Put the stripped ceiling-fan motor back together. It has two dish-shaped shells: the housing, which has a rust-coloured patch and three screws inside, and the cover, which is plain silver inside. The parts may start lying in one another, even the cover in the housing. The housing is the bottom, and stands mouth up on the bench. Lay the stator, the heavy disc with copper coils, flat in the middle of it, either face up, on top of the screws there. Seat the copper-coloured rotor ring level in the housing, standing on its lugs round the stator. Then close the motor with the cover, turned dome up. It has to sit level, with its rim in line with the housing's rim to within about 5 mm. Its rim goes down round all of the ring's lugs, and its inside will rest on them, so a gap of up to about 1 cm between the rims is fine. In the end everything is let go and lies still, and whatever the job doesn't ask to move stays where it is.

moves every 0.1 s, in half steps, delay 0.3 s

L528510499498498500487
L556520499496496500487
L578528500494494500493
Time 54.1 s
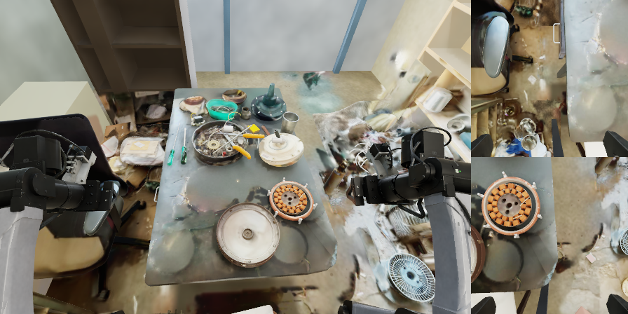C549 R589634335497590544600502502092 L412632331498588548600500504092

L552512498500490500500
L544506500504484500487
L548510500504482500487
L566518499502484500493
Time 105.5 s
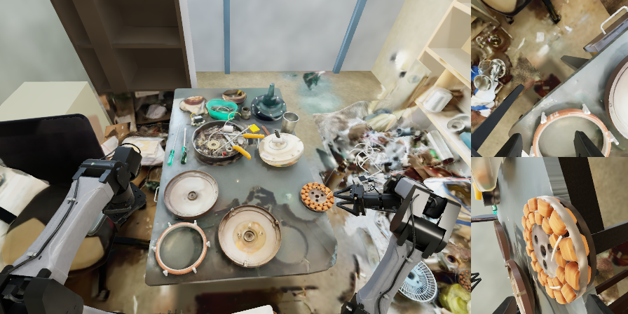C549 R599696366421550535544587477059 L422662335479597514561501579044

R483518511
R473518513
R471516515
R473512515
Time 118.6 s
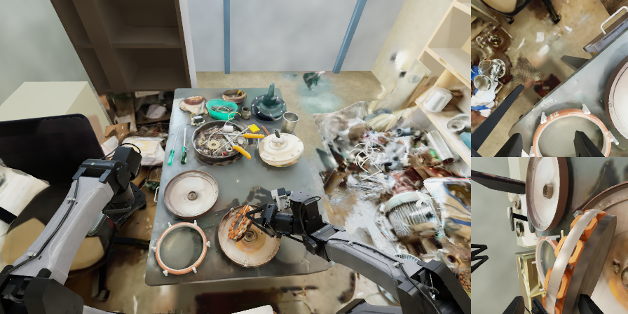C549 R514673336419545537545589492046 L422662335479597514561501579044

R553646446458510466500
R551644446456508466500
R545630448457508468500
R540610454463506470500
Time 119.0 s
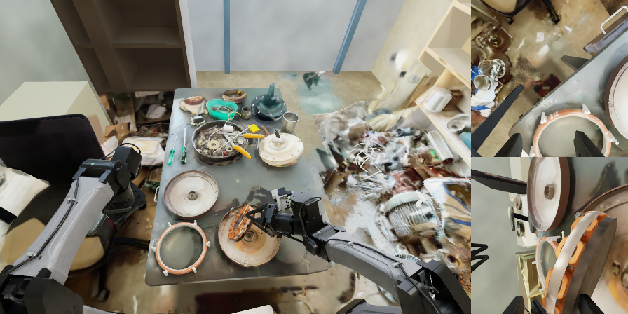C549 R514674336419545537546589493046 L422662335479597514561501579044

R532576459471502473505
R521534477483500479505
R519502485491498486500
R523492485491498488500
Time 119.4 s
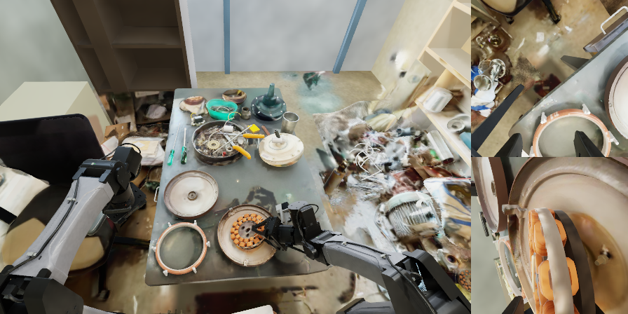C549 R521693331428562532557578476048 L422662335479597514561501579044

R523492483491498488500
R531480477491498488500
R537468474491500488500
R533470476490500490500
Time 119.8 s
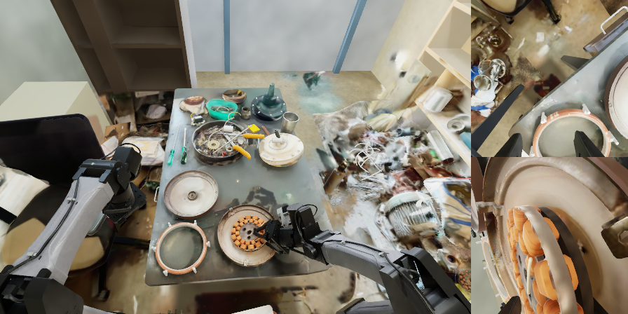C549 R522695330431566530561575474051 L422662335479597514561501579044

R521474481490500494500
R509482486490498496500
R509498478486498495500
R509500478486500495500
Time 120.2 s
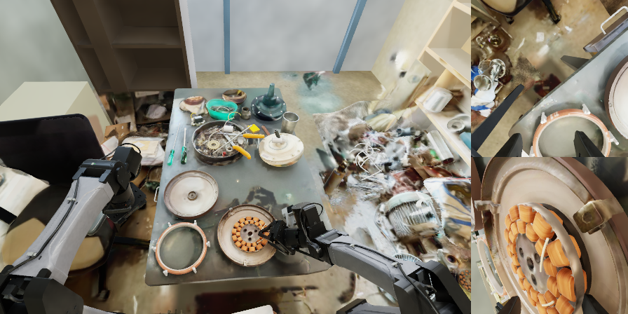C549 R527692329435569530565572475052 L422662335479597514561501579044

R509500478486500495500
R509502476484500495500
R509508476484500495500
R511520473482500495500
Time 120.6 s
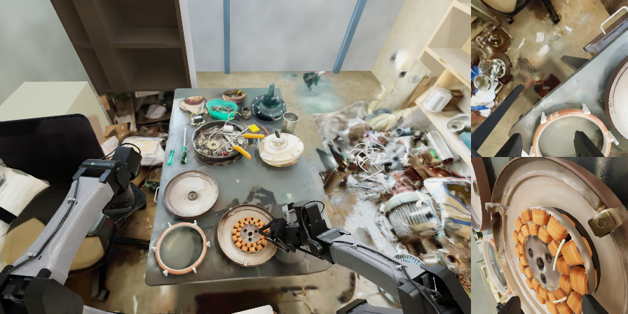C549 R527691329435569531565572476052 L422662335479597514561501579044

R509522472484500495500
R507518478486500497500
R505514484490500498500
R503510488
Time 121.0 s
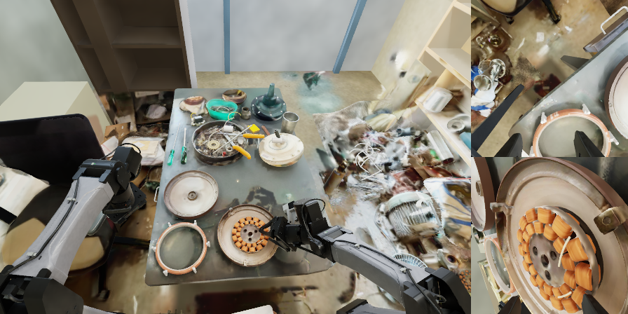C549 R527689329435569531565572476052 L422662335479597514561501579044

R500506494
R500504496
hold
hold
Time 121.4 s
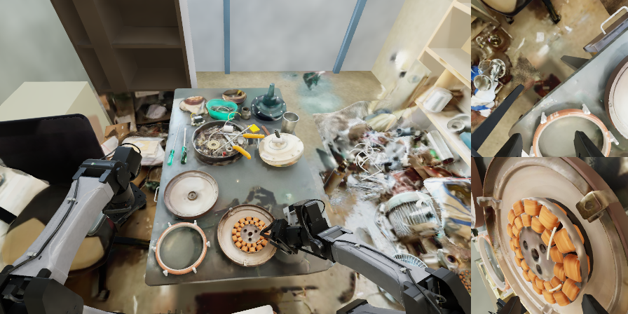C549 R528690327436572527566570472052 L422662335479597514561501579044

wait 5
R504512508500490500500
R507520518502482500500
R507520520502482500500
R499512526504480500500
R497512526504482498500
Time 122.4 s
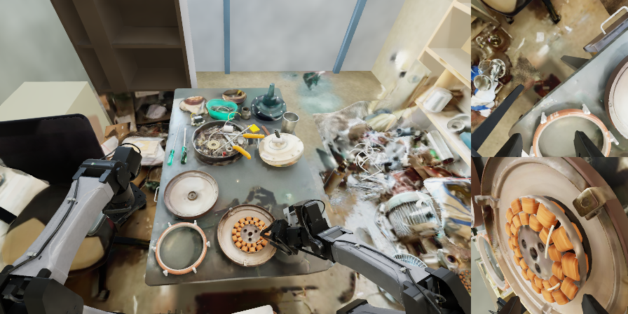C549 R528691326436572526566570472052 L422662335479597514561501579044

R499512522504486496500
R495508516502490496500
R493508512502494496500
R491506514
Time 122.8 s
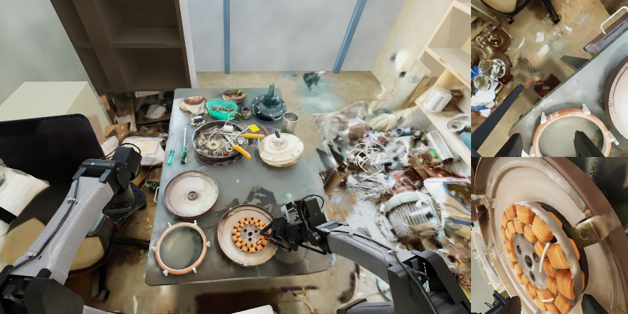C549 R528693329433571520567570476051 L422662335479597514561501579044

R487506513
R485506515
R481506517
R483506517
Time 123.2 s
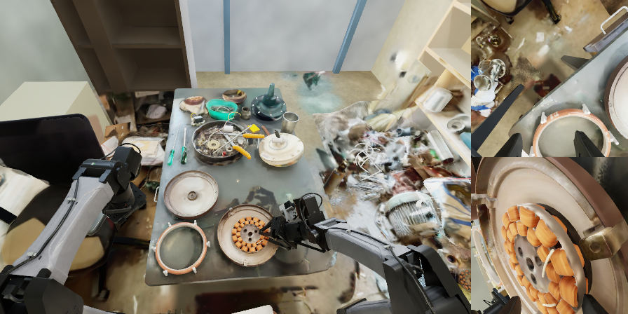C549 R527694330432570519567571479051 L422662335479597514561501579044

R485506515
R487504513
R487504513
R487504513
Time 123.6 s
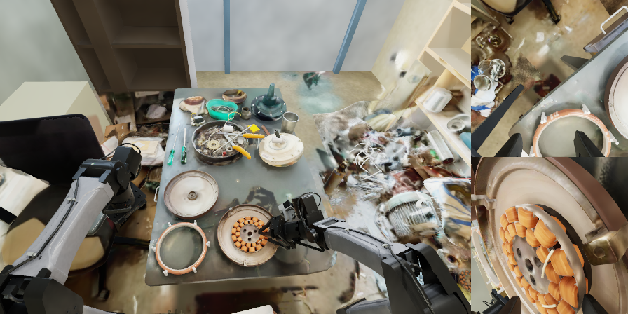C549 R527694330432571518568570479051 L422662335479597514561501579044

R487504513
R489502514
R491502512
R491502512
R493500512
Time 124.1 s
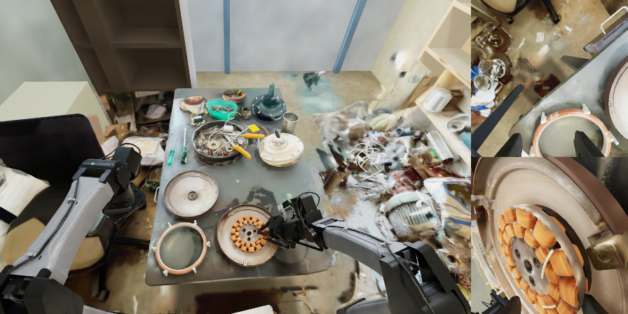C549 R526694330432572518568570479051 L422662335479597514561501579044

R494500510
R496500510
R496498508
R496498508
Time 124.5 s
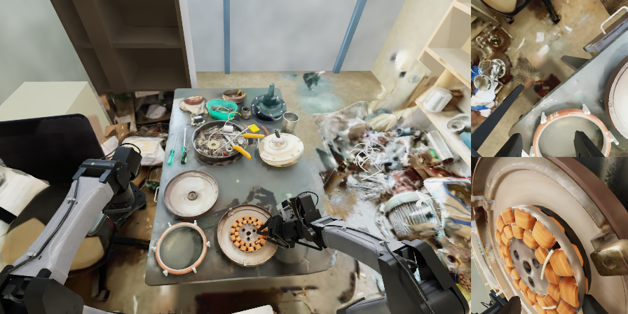C549 R526695331433572518569570479051 L422662335479597514561501579044

R498498508
R498498508
R498498508
R498498508
R498498506
R500498506
R500498506
R500498506
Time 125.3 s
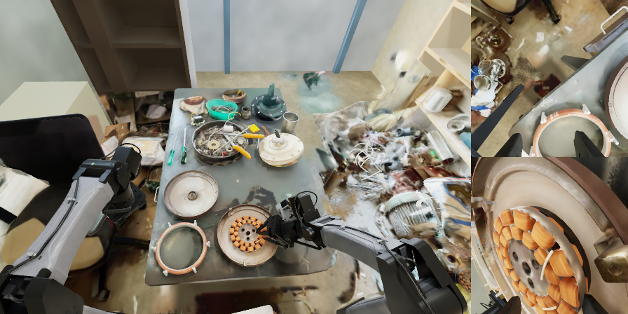C549 R525695331433572518569569479051 L422662335479597514561501579044

R500498504
R500498504
R500498504
R500498504
R500498504
R500498502
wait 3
R512494501 L517516479496506496500
R524492497 L532532459492512492500
R532492496 L541542444490516490500
R539482490 L553540442493520486500
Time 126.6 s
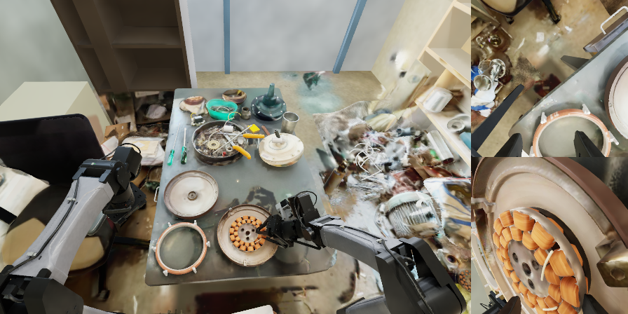C549 R525695331433572518569569479051 L422662335479597514561501579044

R543474482 L555540447495522484500
R543472472494498498500 L552542450495522482500
R536464462490494498500 L550550452493522482496
R532456459488494499500 L550556454493524482500
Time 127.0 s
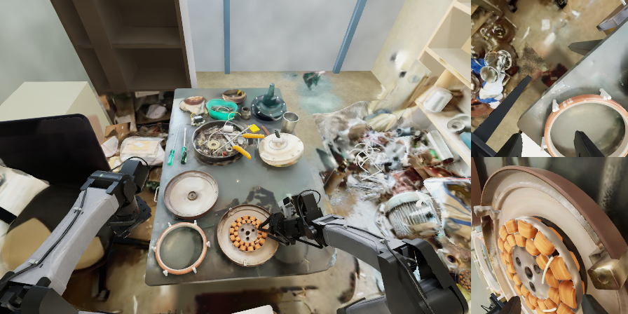C549 R527694333432571521568571481051 L426669327482598508565506576044

R528452459488492501500 L550556458493524482500
R538444464486502501500 L544564466495524482500
R548438466486512501500 L539570476495524480500
R550436468484518501500 L535570482495522480500
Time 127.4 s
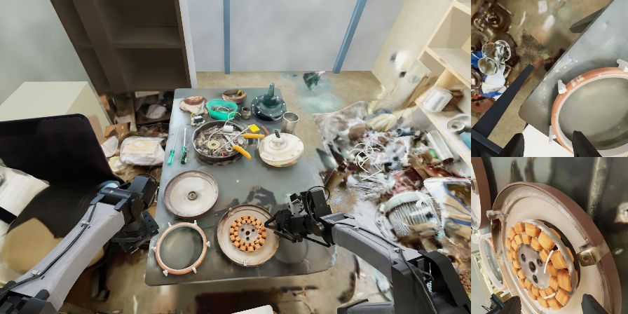C549 R532688335434571524569571482051 L433679318489599503574506567041

R561442471484522501500 L528544493499518484500
R571454475480526501500 L524520501503512488500
R573468473478526501500 L518508503502508490500
R575470474480526503500 L514506499498506494500
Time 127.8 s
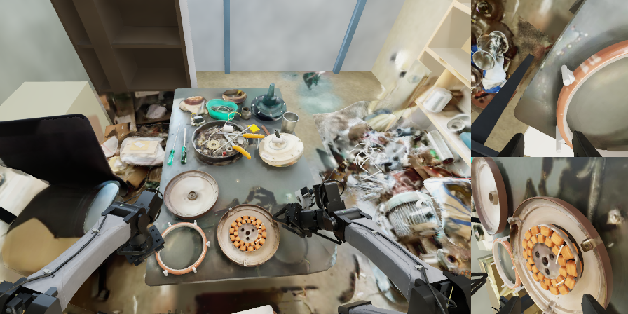C549 R538677336435569531567572480051 L436690312495600498580505560041

R575468474482526503500 L512506493496506494500
R571468475482524503500 L510506492496506496500
R569468475484522505500 L508506492496504496500
R567472475486520505500 L506506494
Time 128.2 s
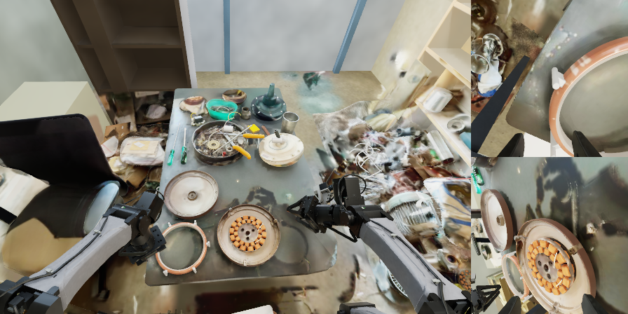C549 R548672339440570539563571470051 L437691314497600501581502558041

R561476473486520505500 L502504496
R536482468486510507500
R524486467488506507500
R522490467488506507500
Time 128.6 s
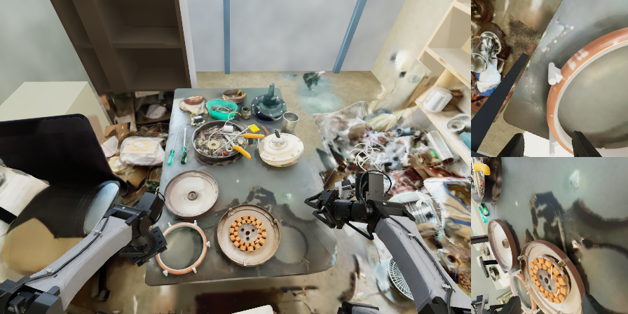C549 R564666343448571549557571458051 L438691313500600500582501557041

R524490469488506507500
R520490469488506507500
R511492471488504507500
R508498468486502509500
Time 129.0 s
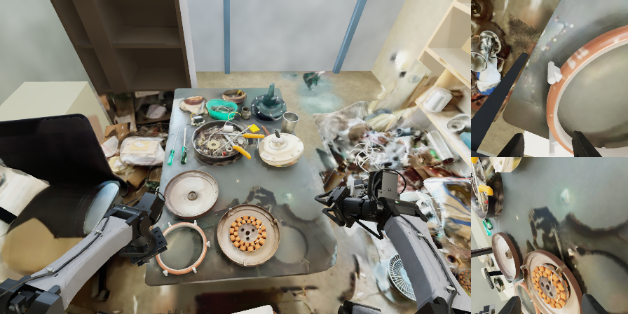C549 R570664344452571552554571454051 L439691313500600499583501557041

R506500468486502509500
R507500470486502509500
R505500470488502509500
R501500470488500509500
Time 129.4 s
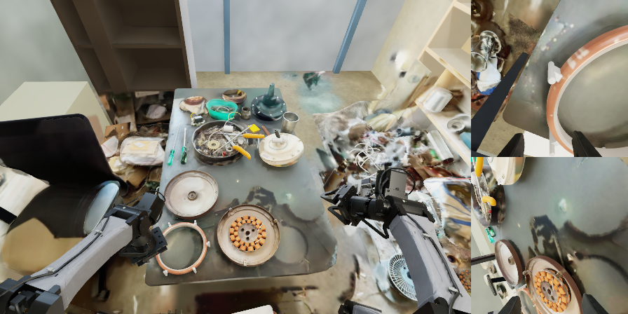C549 R575662345455570555551571451051 L439691313500600499583501557041

R496500468488498509500
R492502468488496509500
R490502467488496509500
R490504467488496509500
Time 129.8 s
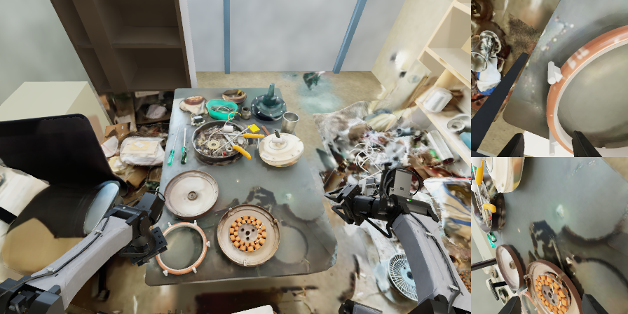C549 R577661345457571556550571449051 L439691313500600499583501557041

R488502467488496509500
R487504469488496507500
R489504473490496506500
R491504478492498506500
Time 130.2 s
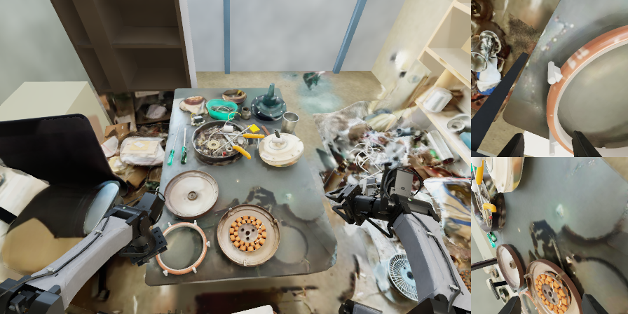C549 R577661345456571555549571449051 L439691313500600499583501557041

R495502484494500504500
R496500490
R498500496
hold
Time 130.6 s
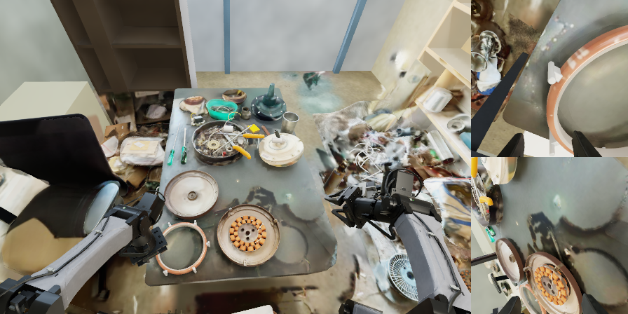C549 R576661342453571552548570447051 L439691313500600499583501557041

hold
hold
hold
hold
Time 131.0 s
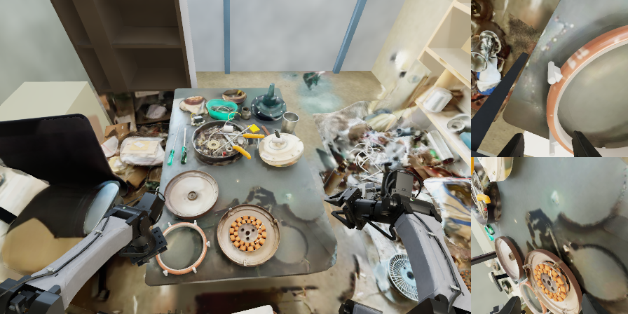C549 R576662341452572551547569446051 L439691313500600499583501557041

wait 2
L504518498
L506534498
L506534498
L508530506
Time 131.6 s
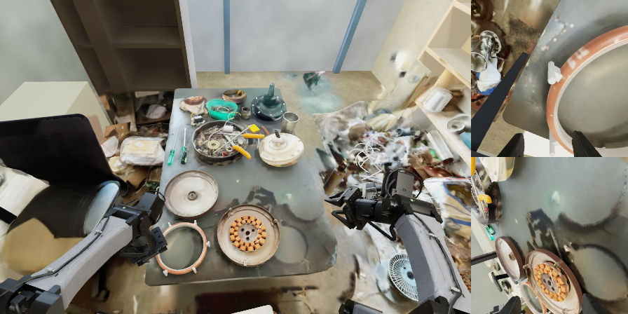C549 R576661341453572551547570446051 L439691313500600499583501557041

L507524512506498498500
L506524510506498498500
L506516508
L506512510
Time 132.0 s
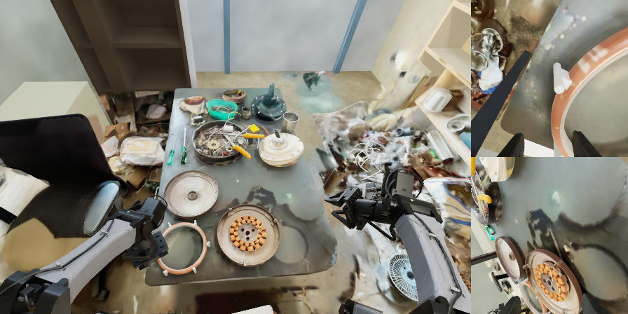C549 R576661341453572551547570446051 L438697311499600497583502556041

L506512510
L506516506
L506518504
L506516506
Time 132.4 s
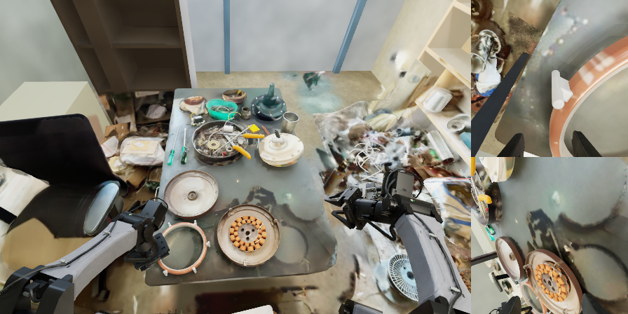C549 R576661341453572551547570446051 L439700312499600498583502556041

L506510508
L506504508
L504500506
L504500504
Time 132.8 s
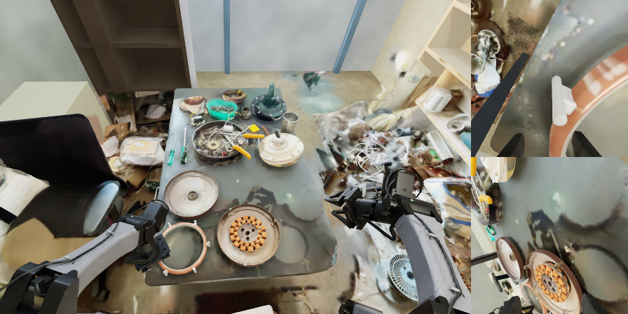C549 R576661341453571552547570446051 L439703311499600498583502556041

hold
hold
hold
hold
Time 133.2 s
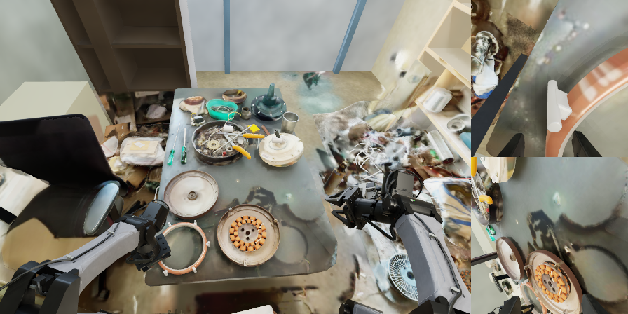C549 R576661341453571552547570447051 L439703312500600499583501556041

hold
L500500498500500500460
L500500498500500500460
L500500498500500500483
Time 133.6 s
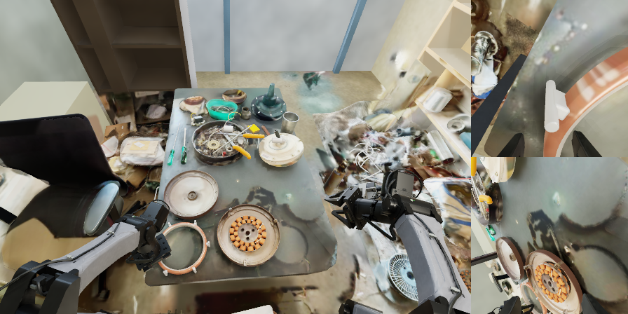C549 R576661341453571552547570446051 L439703312500600499582501557041

L498500498500500502487
L498500498500500502487
L498500498500500502487
L498460498
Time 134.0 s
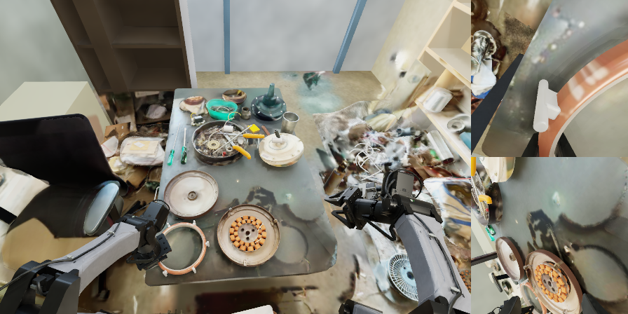C549 R576661341453571551547570446051 L440703312501600499582500557013

L498422498
L498386500
L500356506
L517346519510502494490
L527350519508506494490
L551390516504514496490
L569428517502518496490
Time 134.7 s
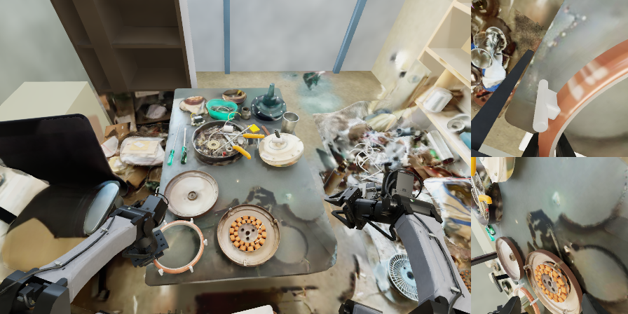C549 R576661341453572551547570446051 L439691312497600496582505557013

L569462517500518496490
L573476526500516496490
L580474538504516494490
L582468544508516490490
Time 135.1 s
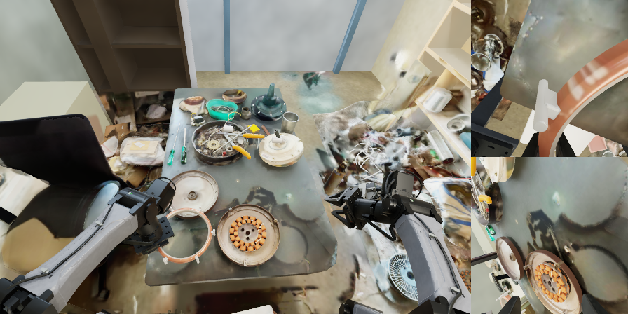C549 R576661341453572551547570446051 L445678315498600499586502551013

L586468546510518490490
L588470546511518488490
L584472544511518488490
L588472544509518488490
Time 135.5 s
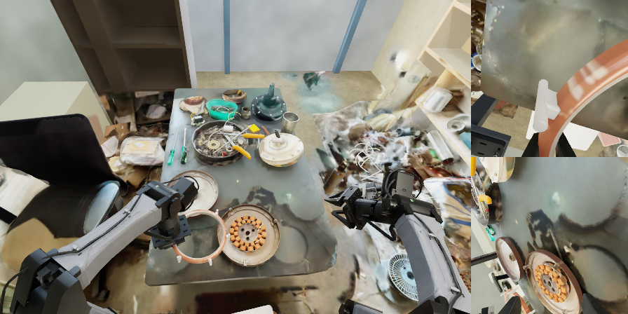C549 R576661341453572551547570446051 L457679317495600495591507540013

L592472544509520488490
L588470544509520488490
L590470540509522488490
L588470538506524490490
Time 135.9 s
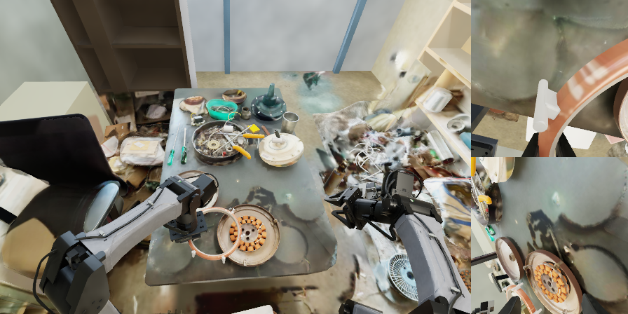C549 R576661341453572551547570446051 L469680322494600495595507531013

L582468536504524490490
L573484532504522490490
L559494525504520490490
L549500520504518492490
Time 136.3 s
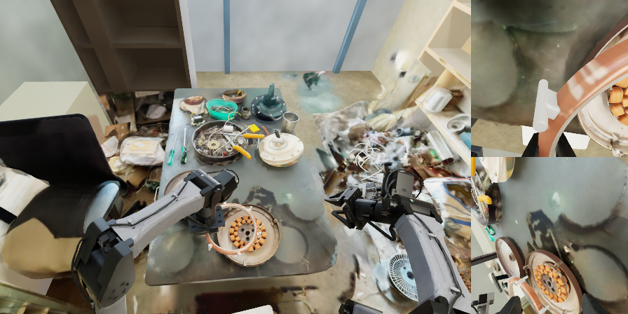C549 R576661341453572551547570446051 L482680328495600497597506522013

L543492522504514490490
L537490522509510486490
L531488524511508484490
L527492521511506484490
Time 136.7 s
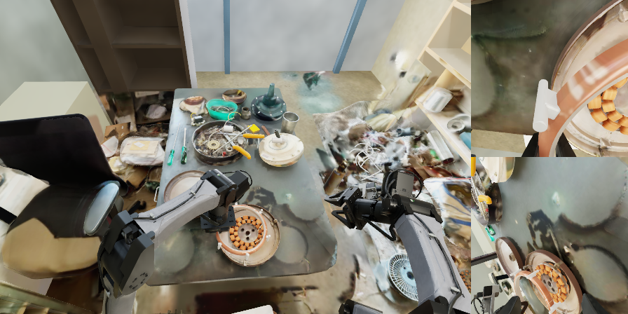C549 R576661341453572551547570446051 L488685329493600495599508514013

L525496519509506486490
L523498517509506486490
L523496517509506486490
L523500517509506488490
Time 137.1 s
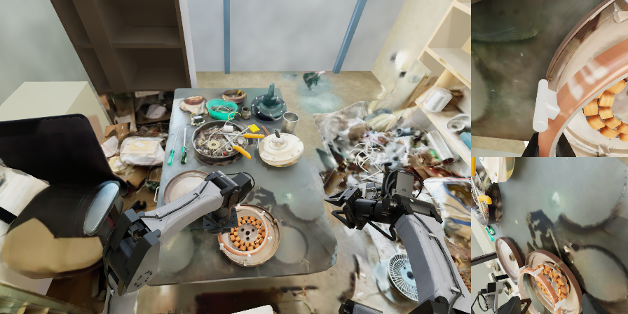C549 R576661341453572551547570446051 L490687330493600495599507513013

L525496519509506486490
L525492519509506486490
L523488519509506486490
L523484517507506488490
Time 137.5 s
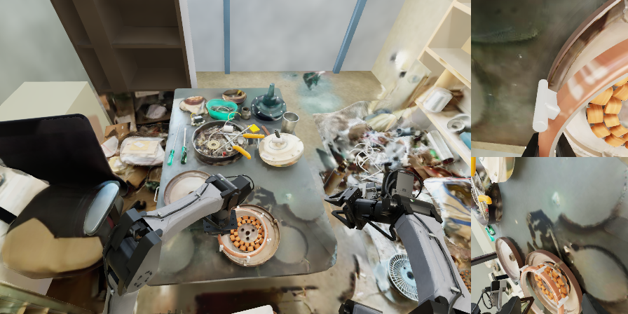C549 R576661341453572551547570446051 L489690329493600495599508513013

L523482517507506488490
L523482517507506488490
L523482519509506488490
L521482517507506488490
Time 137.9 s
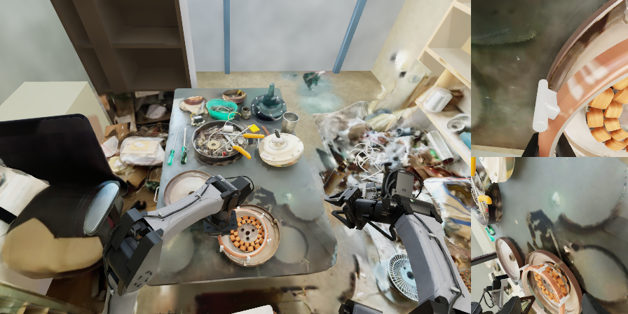C549 R576661341453572551547570446051 L489691330493600496599507513013

L519482515507504488490
L517482513504502490490
L514486509502500492490
L510488504502500494490
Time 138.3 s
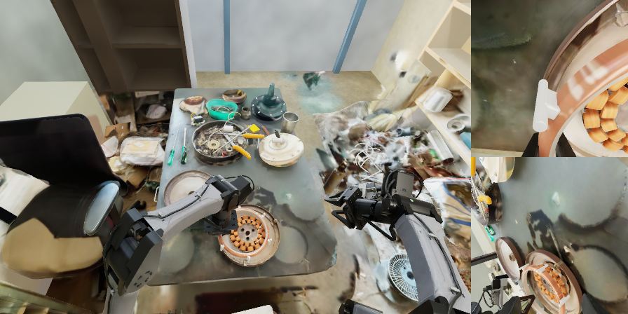C549 R576661341453572551547570446051 L490691330495600497599506511013

L504494500
L498496498
L498496498
L498498498
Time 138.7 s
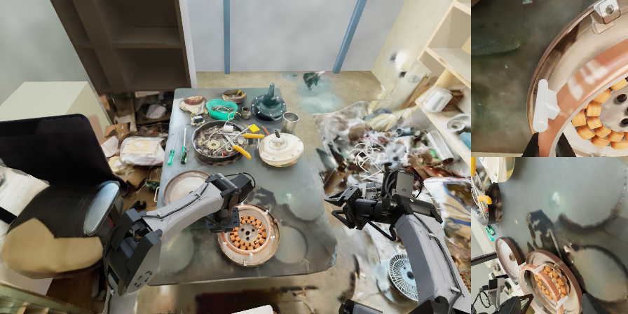C549 R576661341453572551547570446051 L492689332498600499599502510013

L498498498
L498498498
hold
L498498498
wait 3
L500508496498500502490
L504518494
L504518494
L504524494
L504528492
L504524494
L504526496
L506526498
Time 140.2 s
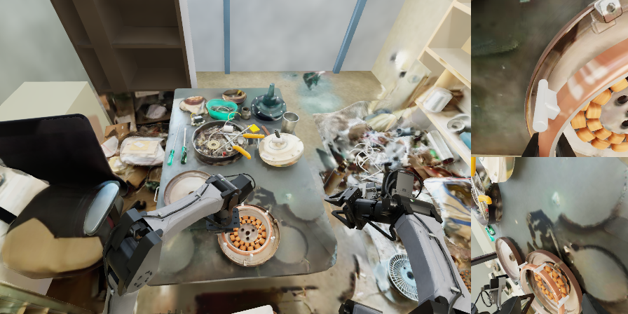C549 R576661341453572551547570446051 L493690332498600499600502510013

L504528498
L506528498
L508528500498498502490
L508526500
